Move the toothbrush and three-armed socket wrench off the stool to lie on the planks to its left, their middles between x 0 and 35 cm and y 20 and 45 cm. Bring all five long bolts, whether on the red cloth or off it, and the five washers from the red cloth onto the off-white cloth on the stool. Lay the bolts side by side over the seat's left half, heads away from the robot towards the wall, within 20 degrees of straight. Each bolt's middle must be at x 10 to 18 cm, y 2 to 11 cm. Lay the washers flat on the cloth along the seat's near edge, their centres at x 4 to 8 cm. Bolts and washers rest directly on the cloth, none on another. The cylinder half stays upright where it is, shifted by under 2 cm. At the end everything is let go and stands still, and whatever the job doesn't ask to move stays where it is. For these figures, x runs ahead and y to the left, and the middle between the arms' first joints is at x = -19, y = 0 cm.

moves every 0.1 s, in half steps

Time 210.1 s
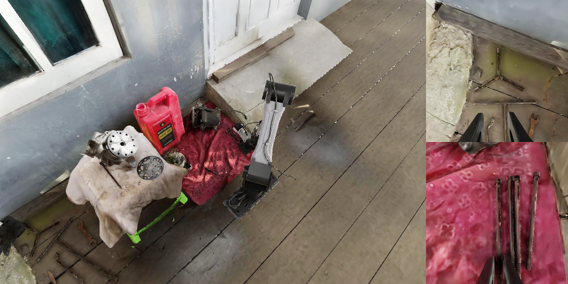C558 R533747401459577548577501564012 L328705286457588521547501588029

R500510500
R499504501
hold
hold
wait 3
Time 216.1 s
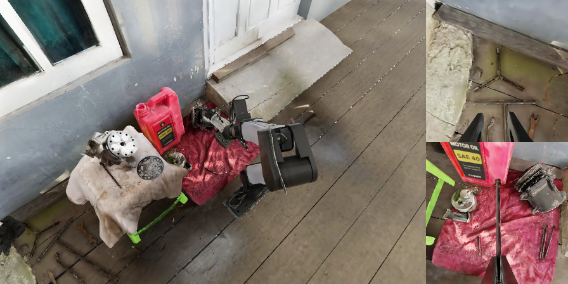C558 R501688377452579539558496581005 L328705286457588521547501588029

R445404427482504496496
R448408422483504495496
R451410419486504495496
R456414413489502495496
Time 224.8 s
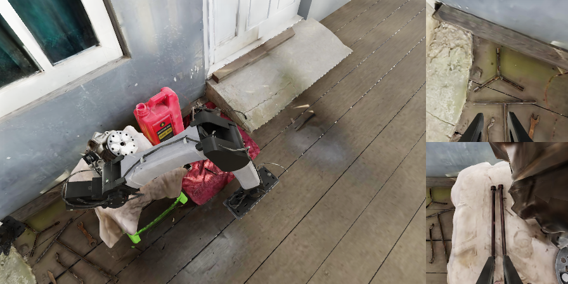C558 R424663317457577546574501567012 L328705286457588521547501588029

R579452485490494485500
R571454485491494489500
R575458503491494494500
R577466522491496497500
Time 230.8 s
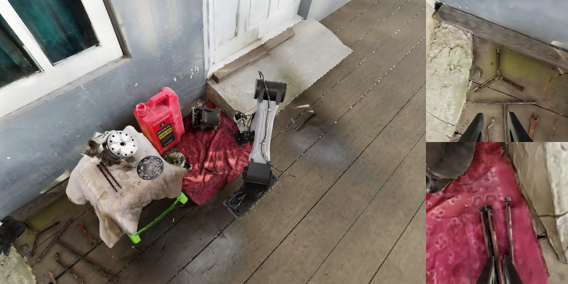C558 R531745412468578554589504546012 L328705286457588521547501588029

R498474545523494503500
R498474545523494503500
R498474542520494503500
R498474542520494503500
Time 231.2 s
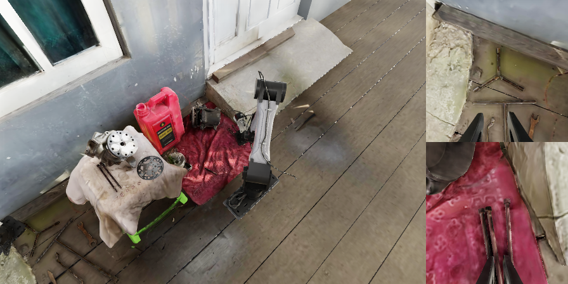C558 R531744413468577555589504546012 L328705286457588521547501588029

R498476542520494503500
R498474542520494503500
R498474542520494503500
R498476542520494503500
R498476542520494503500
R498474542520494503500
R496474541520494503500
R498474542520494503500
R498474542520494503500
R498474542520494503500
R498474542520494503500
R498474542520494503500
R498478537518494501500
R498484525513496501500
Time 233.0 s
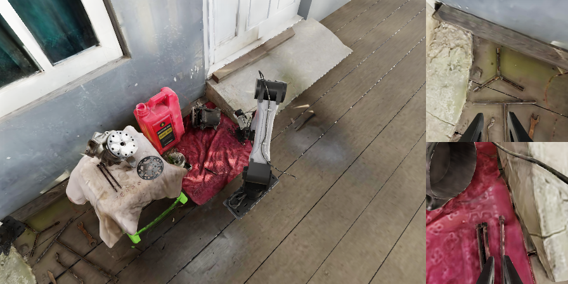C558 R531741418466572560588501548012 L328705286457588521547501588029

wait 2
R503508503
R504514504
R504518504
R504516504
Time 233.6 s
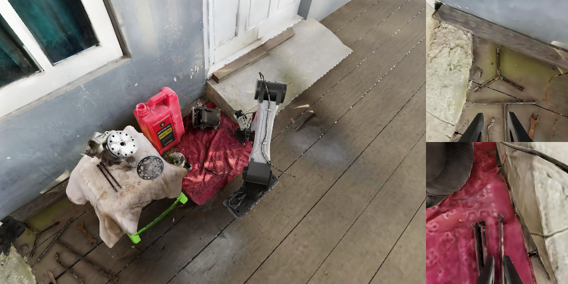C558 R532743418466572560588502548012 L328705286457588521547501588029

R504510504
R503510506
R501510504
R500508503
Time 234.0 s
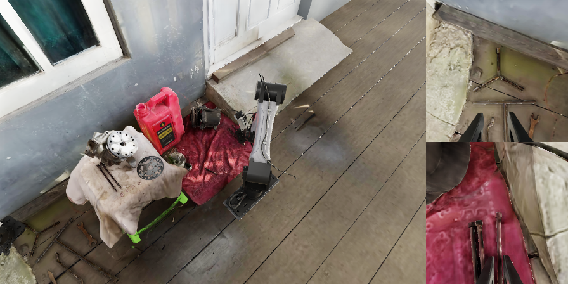C558 R532745418466572560588501548012 L328705286457588521547501588029

hold
hold
hold
hold
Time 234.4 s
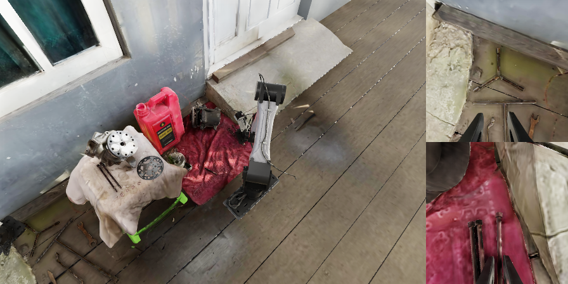C558 R532746418466572561588501548012 L328705286457588521547501588029

hold
hold
R500506500
R500512500
R500516500
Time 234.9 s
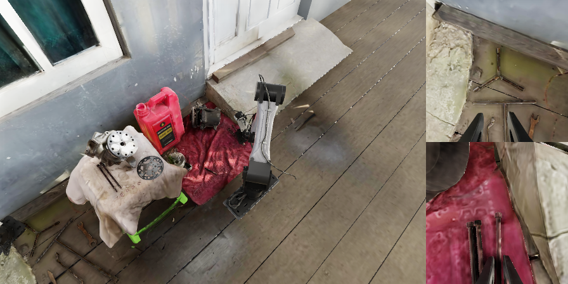C558 R532747419466572561588501548012 L328705286457588521547501588029

R500510497
R500506497
R500506494
R500506494
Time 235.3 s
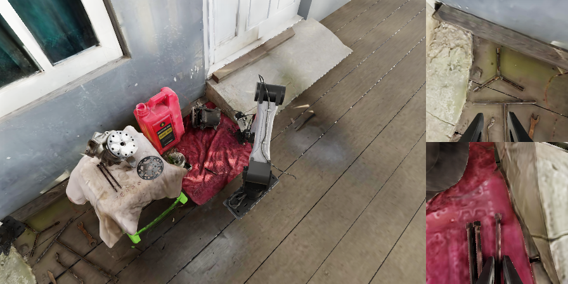C558 R532747419465571561587501549012 L328705286457588521547501588029

R500506494
R500506494
R500506494
R500506494
R500506494
R500506494
R501506496
R500506494
R501506496
R501506496
R501506496
R500506494
R500506494
R501506496
R501506496496500499489
R501506496496500499489
R501506496496502499495
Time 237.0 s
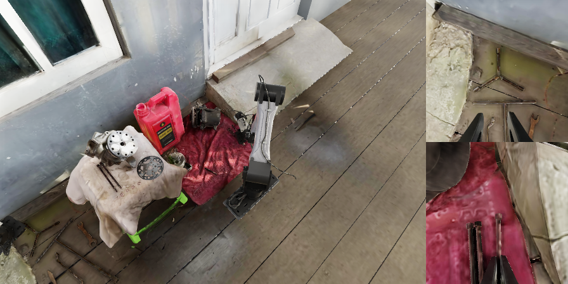C558 R532747419465571561587501549006 L328705286457588521547501588029

R501506496
R504506496
R504506496
R504506496
R503506494
R504506496
R504506496
R503506494
R501506496
R501506496
R503498491493502499496
R503490486492502500496
R503472486492502500496
R501454484492502500496
R507434484496502499496
R514418491
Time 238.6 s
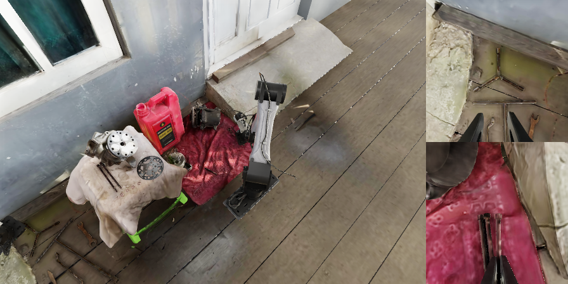C558 R531745415464573558587504549006 L328705286457588521547501588029

R508398486506498497496
R498386476507494496496
R471376455506488497496
R450378443503484497496
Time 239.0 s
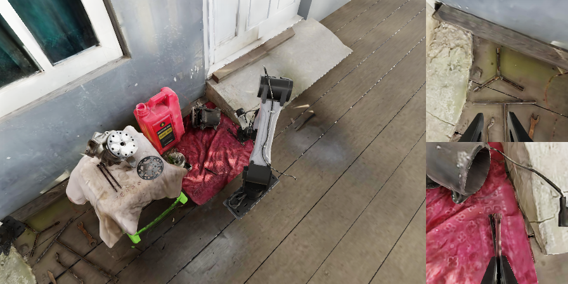C558 R530729409465573558587502550006 L328705286457588521547501588029

R435382434500482497496
R425386428499480496496
R428392422496482496496
R432398418493486496496
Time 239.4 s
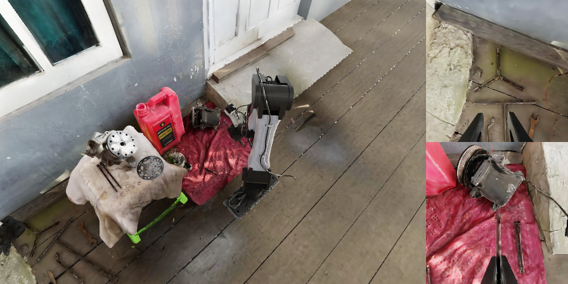C558 R518710400459572556579498561006 L328705286457588521547501588029

R435404412490488496496
R436410405486490497496
R439418399483492497496
R442424393479494496496
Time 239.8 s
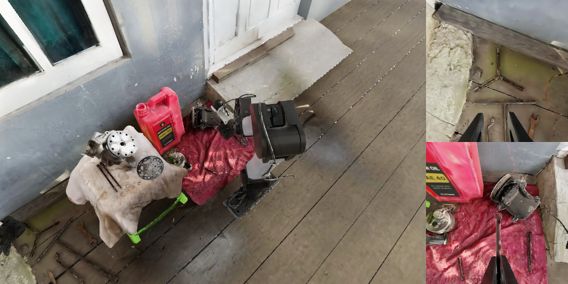C558 R507693392454571554573495569006 L328705286457588521547501588029

R446432389476494496496
R450430393476496493496
R453420402482496493496
R453412407486496495496
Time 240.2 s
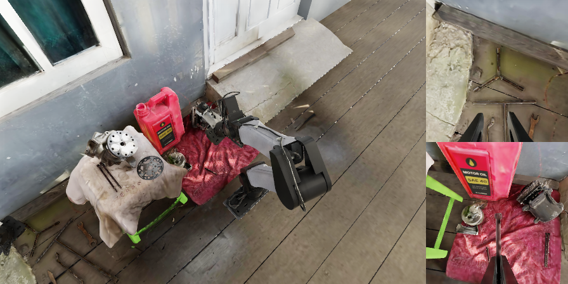C558 R495681376450575544564498577006 L328705286457588521547501588029

R458416403489496495496
R460420400489496495496
R472432408493498496496
R482442421497500497496
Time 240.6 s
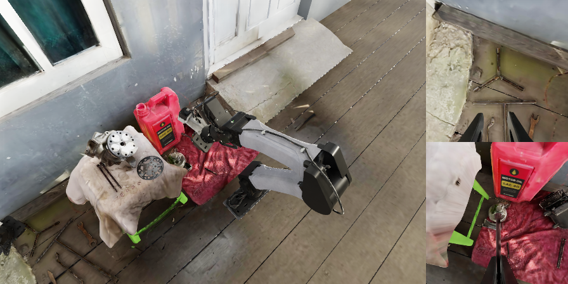C558 R483668358446578532551500586006 L328705286457588521547501588029

R489448434499502499496
R498458459501508501496
R495456459503506506496
R491456449504502507496
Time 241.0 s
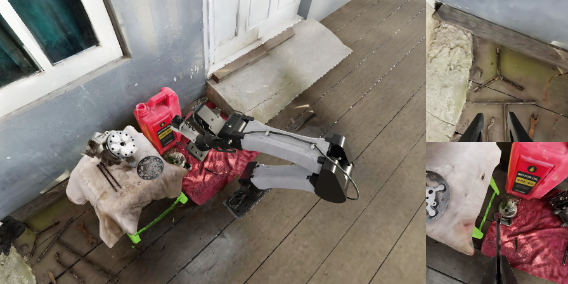C558 R479665348447581527546500589006 L328705286457588521547501588029

R481450434506494508496
R488452458506500511496
R490456462506504514496
R487462456504504513496
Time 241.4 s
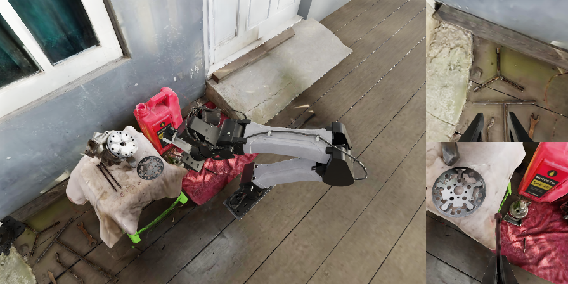C558 R476663337445580523537499593006 L328705286457588521547501588029

R476458435506496514496
R482458461506502514496
R475460468504510515496
R468462467503514514496
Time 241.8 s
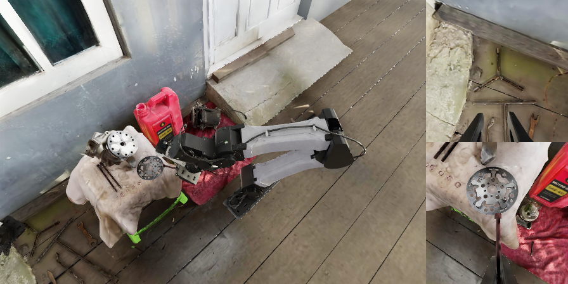C558 R472662326443580519530498596006 L328705286457588521547501588029

R455458445503512517496
R463456467502514518496
R456454474502522521496
R443450473502526524496
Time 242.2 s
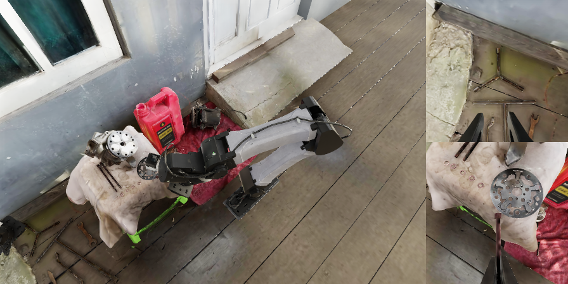C558 R467662317445581521529495596006 L328705286457588521547501588029

R429448456502524524496
R442452471500522525496
R440450475499528527496
R435448473499532527496
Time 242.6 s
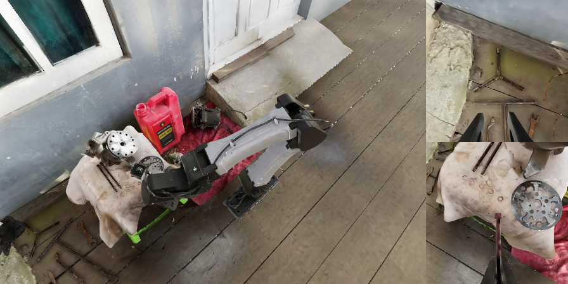C558 R459661309445580525534494594006 L328705286457588521547501588029

R422450460500532525496
R443456475499528524496
R445456482500530523496
R438454484502532524496
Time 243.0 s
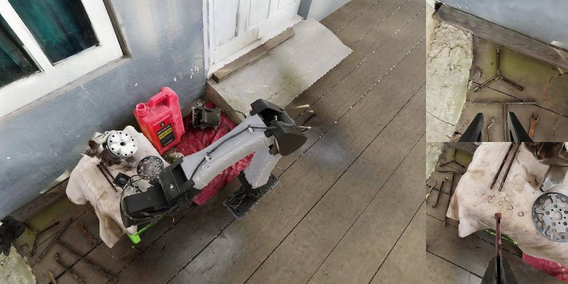C558 R450660303445578529541495591006 L328705286457588521547501588029

R420454473505534521496
R449464487504528515496
R454468513504532513496
R450468537506534511496
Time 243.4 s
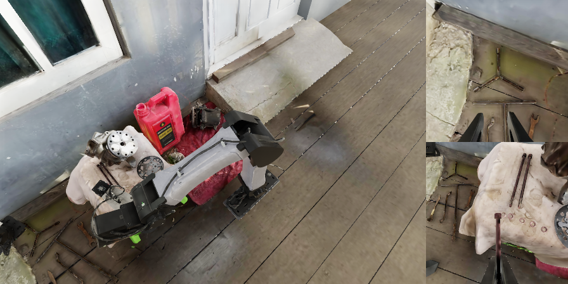C558 R438659297445576535551497586006 L328705286457588521547501588029

R431470545506538511496
R432482565507538510496
R442488577509536508496
R447488583509532506496
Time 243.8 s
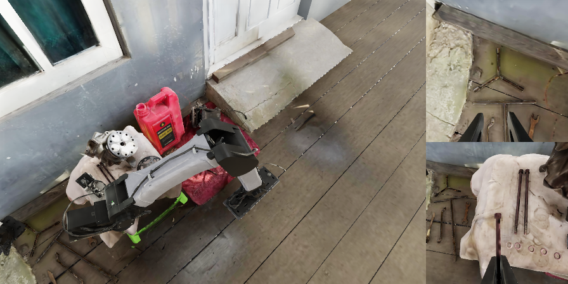C558 R425661303450575543564498577006 L328705286457588521547501588029

R466480564507524507496
R470490560507520507496
R471504558509516506496
R460512561509516508496
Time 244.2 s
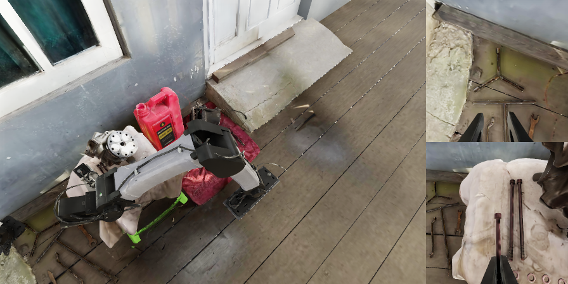C558 R420664310454575547569497572006 L328705286457588521547501588029

R460506556507514510496
R461494546507508513496
R462482536506506514496
R465484533504504513496
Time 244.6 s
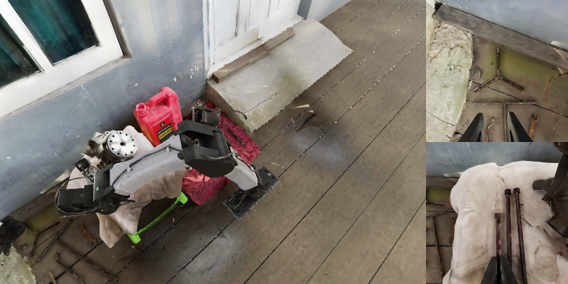C558 R415670317456574551573497568006 L328705286457588521547501588029

R469488532504504510496
R478488523504502507496
R482490519503502506496
R486492517
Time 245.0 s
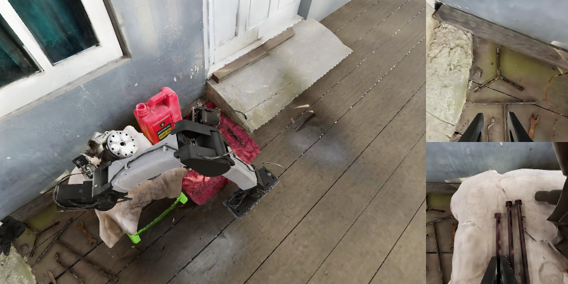C558 R412670320455573551574498568006 L328705286457588521547501588029

R485496519
R486498520
R486502520
R490502519
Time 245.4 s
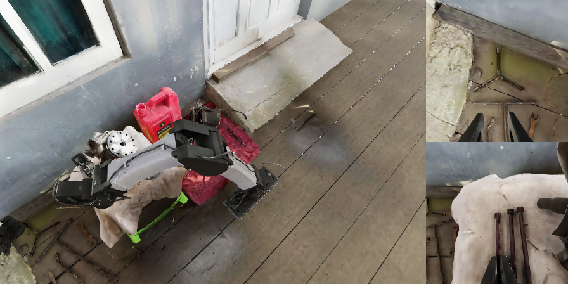C558 R410670321454572552574499567006 L328705286457588521547501588029

R495500514
R499500510
R500500508
R500500508
R502500510
R503500508
R503500508
R503500508
R503500508
R503500508
R503500508
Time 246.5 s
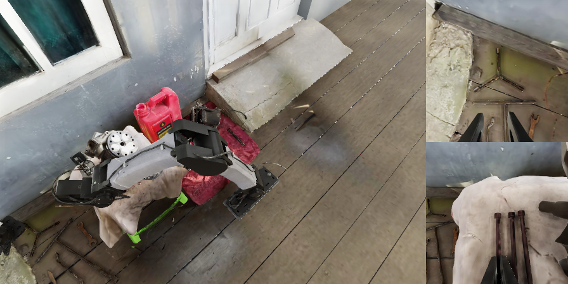C558 R409670322453572552574499567006 L328705286457588521547501588029

R502500507
R502500507
R503500503
hold
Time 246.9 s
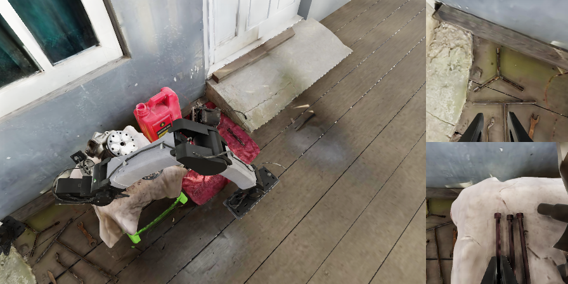C558 R409670323454572552574499567006 L328705286457588521547501588029

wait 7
R503500500501502499514
R501500501503502500507
hold
hold
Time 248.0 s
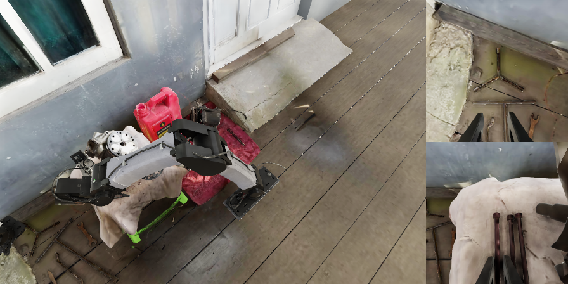C558 R409670323454572552574498567013 L328705286457588521547501588029

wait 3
R501478501500500506500
R501456501499502510500
R501430501497500517500
R504404501496500524500
R521404490496500518500
R539410477495500514500
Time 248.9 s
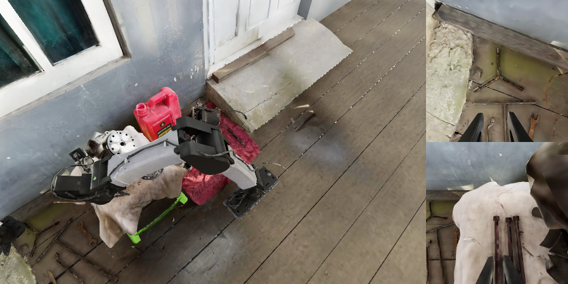C558 R410666323452571552574501567012 L328705286457588521547501588029

R563428464493498504500
R580448452491498497500
R577458458491498494500
R586462472491500494500
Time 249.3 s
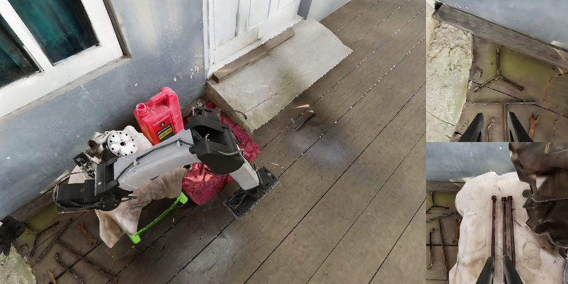C558 R419662316454574550572498569012 L328705286457588521547501588029

R595464483490500493500
R607466487489498492500
R579464488489498497500
R574468507487498499500
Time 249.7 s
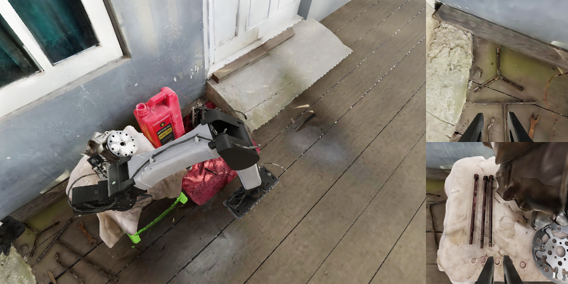C558 R430660315459577549571494570012 L328705286457588521547501588029

R574476524486498500500
R585480538484496499500
R561472532487496502500
R557470533489494503500
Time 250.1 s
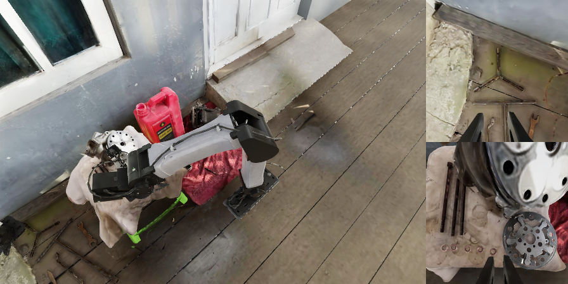C558 R442660321462581546572494569012 L328705286457588521547501588029

R560480536489492503500
R574488547489490500500
R551478533489492506500
R544476532490490507500
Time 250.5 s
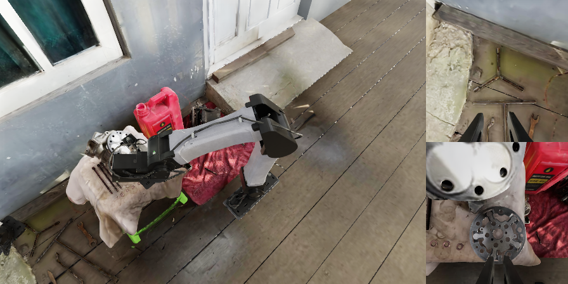C558 R452660328465583543571493570012 L328705286457588521547501588029

R547484535489488506500
R562492549490490504500
R541484532492490509500
R534484531493488510500
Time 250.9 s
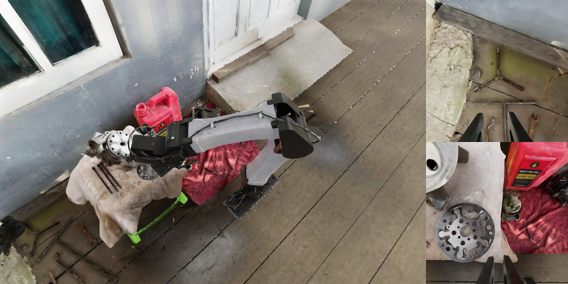C558 R461660337468586541571493570012 L328705286457588521547501588029

R536492538493488510500
R547498554493492510500
R530490535495490514500
R519486532497488517500
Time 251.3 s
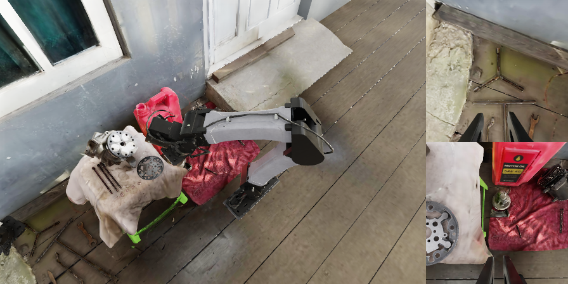C558 R470662345472588539572492569012 L328705286457588521547501588029

R518492539497488517500
R529496556497492517500
R515490539499490518500
R509492537502486521500
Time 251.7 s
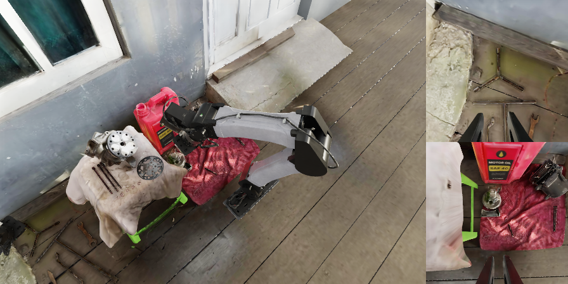C558 R478665354473589537573494568012 L328705286457588521547501588029

R508500541505486521500
R519506558505490521500
R503496542507488521500
R496498541510484524500
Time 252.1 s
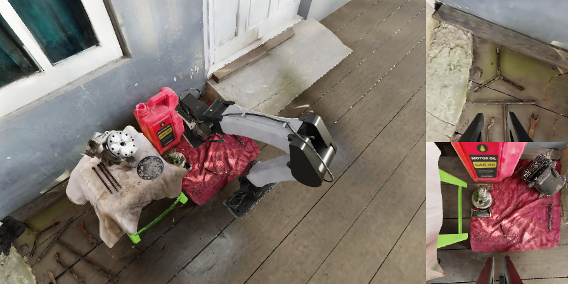C558 R485670362474590536575494566012 L328705286457588521547501588029

R496504547512484525500
R508512561513488527500
R496498547515488525500
R488500547516486527500
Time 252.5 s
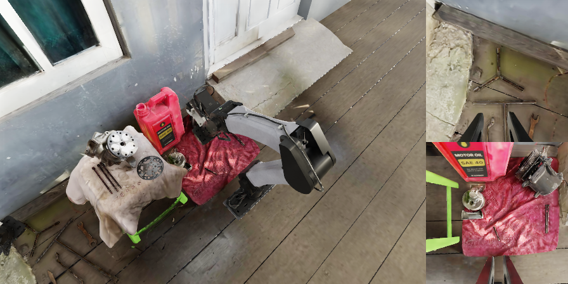C558 R491676369473589537575496566012 L328705286457588521547501588029

R488508553519486527500
R501524565517490525500
R492512551517488522500
R488508553522486524500
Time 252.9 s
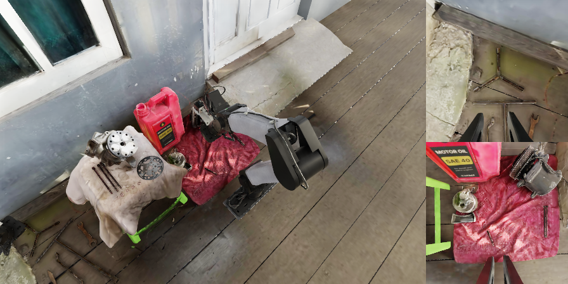C558 R496683376471588537576498564012 L328705286457588521547501588029

R488510561524486527500
R500524569523490525500
R491512555522488521500
R485504558527486524500
